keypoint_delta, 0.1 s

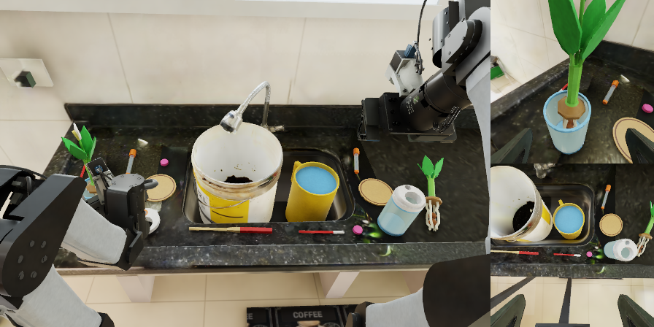R 263 333 408, -4 88 47, 100 2 4, 92. L -304 554 449, -61 27 75, 77 -2 63, 92. Camera 702, 3 71 70, 100 -4 0

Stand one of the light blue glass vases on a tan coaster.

L491519503490500498495495492
